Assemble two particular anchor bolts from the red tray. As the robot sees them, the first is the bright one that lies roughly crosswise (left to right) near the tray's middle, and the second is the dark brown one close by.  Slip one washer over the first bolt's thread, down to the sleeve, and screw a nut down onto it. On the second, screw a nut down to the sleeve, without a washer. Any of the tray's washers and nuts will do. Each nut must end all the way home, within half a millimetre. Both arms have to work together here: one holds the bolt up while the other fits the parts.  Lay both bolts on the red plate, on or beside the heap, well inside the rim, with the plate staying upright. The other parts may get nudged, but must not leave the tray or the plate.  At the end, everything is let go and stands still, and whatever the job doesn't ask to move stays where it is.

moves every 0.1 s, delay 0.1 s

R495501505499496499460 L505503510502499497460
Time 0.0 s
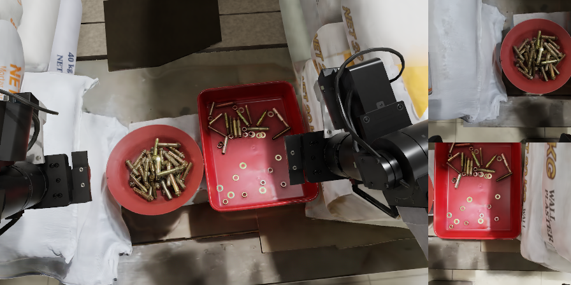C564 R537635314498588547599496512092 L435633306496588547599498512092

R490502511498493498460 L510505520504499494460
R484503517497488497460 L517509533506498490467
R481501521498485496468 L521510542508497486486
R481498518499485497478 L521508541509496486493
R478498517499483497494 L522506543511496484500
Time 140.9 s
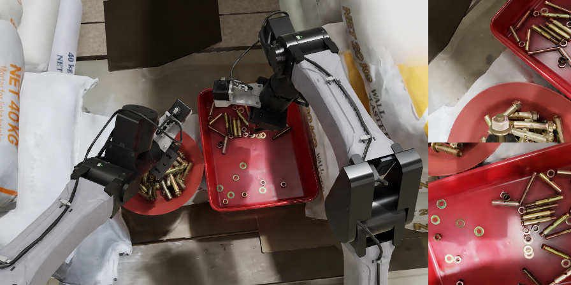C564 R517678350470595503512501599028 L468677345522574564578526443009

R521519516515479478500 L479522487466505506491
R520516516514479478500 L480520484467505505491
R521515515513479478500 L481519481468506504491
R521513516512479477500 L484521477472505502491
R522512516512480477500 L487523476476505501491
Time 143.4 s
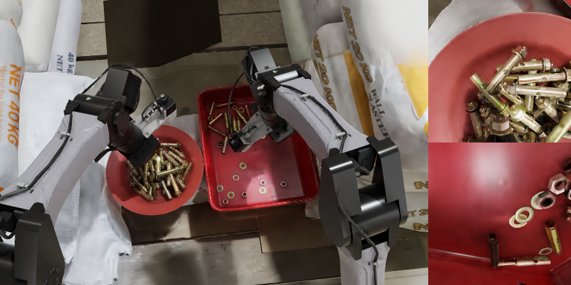C564 R533695361517596523445490583028 L457691342520596518574497433009

R504506502
R502506500
R501505499
R500504499
R499503498
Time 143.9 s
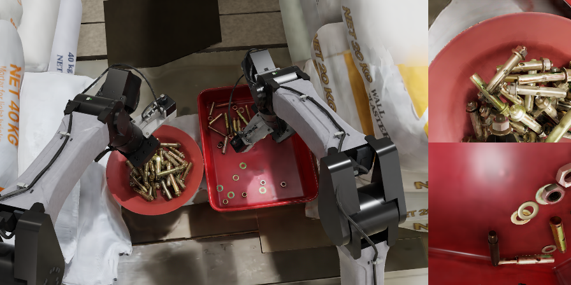C564 R534696362520595525445490583028 L457691342520596518574497433009

R499501499
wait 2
L500503501
L500506501
L500507500
L499510500
L499513500
L499513500
L499515500
L500516500
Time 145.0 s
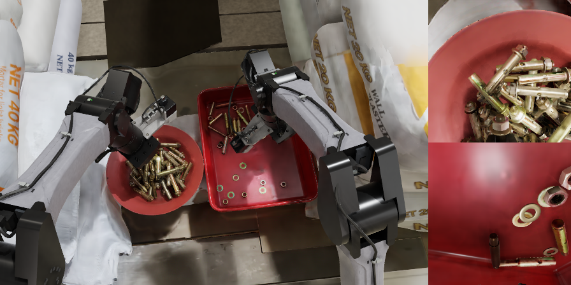C564 R534696362520595524445491583028 L457692342520596517574497433009

L500515501
L500516501
L500516501
L500514501
L500515501
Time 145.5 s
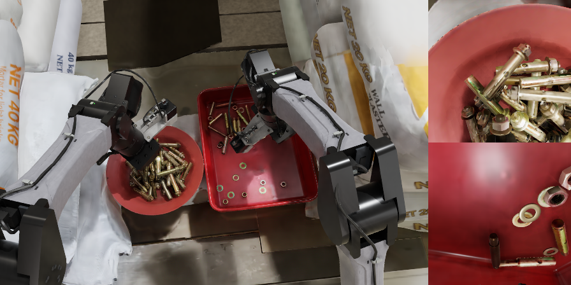C564 R534696362520595524445491583028 L457695342520597517574497433009

L500516501
L500500500
L500500500
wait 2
R499506502498498499494 L500500501500500500514
R499512503497496499494 L500500501500500500510
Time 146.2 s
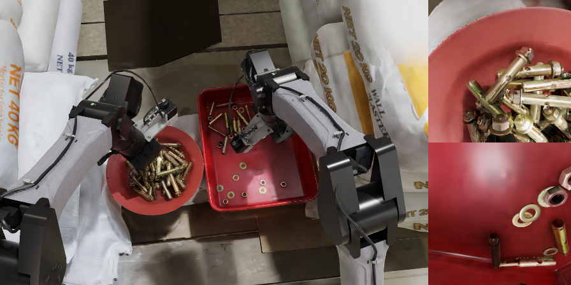C564 R534696362521595524445491583027 L457696343520596518574497433010

R499515502496496499500 L500500501500500500508
R499514500496497499500 L500500500
R499510500497497500500 L500497499
R499508500497498500500 L500494499
R498507500 L500489500
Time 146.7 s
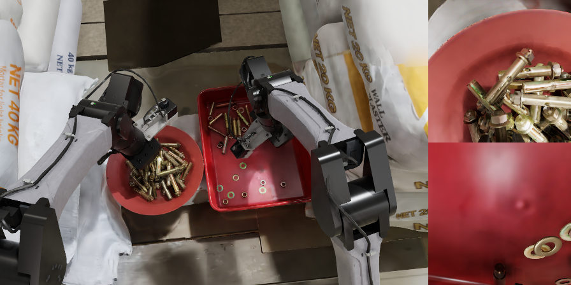C564 R534703361522596519443497582023 L458695343520596518574498433019

R498506500 L500484500
R498504500498499501500 L500479498
R498503499 L499476497
R498502499 L500475498501498499500
R498501498 L501475499502497497500
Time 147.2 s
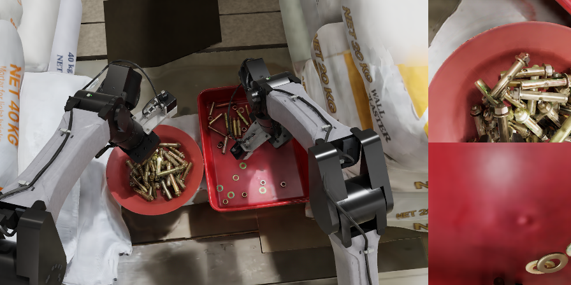C564 R534705361522596518442498582023 L458689344520596519574498433019

R499501498 L504475503504492494500
R498501498 L507472508506488490500
R499501498 L510470513509484485500
R499501498 L513469517513482481500
R500501497 L514469520515480478500
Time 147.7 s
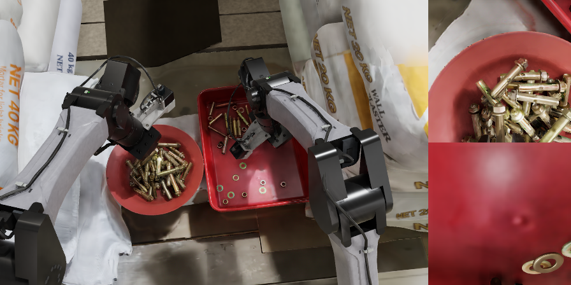C564 R533705362522596518442497581022 L459687345523595521580494440019

R500501497 L515473520515480477500
R500501497 L515475520515480475500
R501501497 L515474519515481474500
R501501497 L515472516516482472500
R501501497 L515468517517483471500
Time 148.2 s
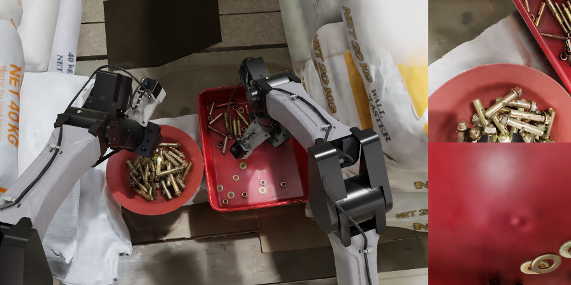C564 R533705362521596518442497581022 L462686348536586537589480460019

R500501497 L514466513517484470500
R501501497 L514464512517485470500
R501501497 L513463507517486469500
R501501497 L512462504517488468500
R501501497 L511462498516490467500
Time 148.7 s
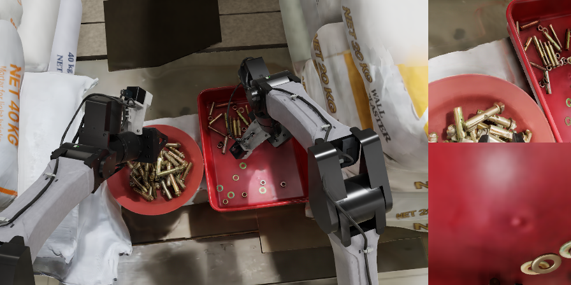C564 R533705362521596518442498581022 L465686348547572551588460475019

R501501497 L510460495517491466500
R501501497 L509459488517493466500
R501501497 L509457483517495466500
R501501497 L508456477517497465500
R501501497 L506454475517498466500
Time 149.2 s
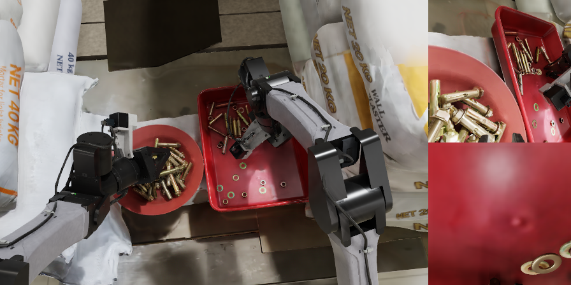C564 R533705362521596518442498581022 L468687339561549562572432484019

R501501497 L505454482517500473500
R501501498 L507453484517501477500
R501501497 L508454485517502479500
R501501498 L507462482515502482500
R500501497 L510469486513503485500
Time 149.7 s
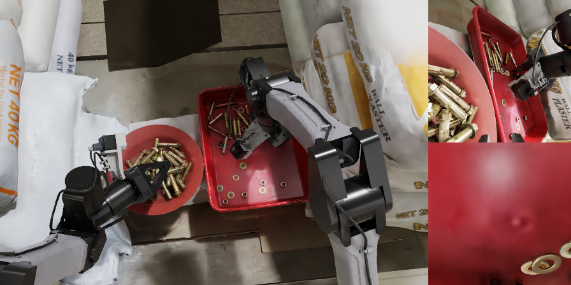C564 R533705362521596518442498581022 L469683331569528567552416482019

R500501498 L513474491512503487500
R501501498 L513480494510503490500
R501501498 L513485494509503492500
R501501498 L512485495509502494500
R500501498 L511486497508501496500
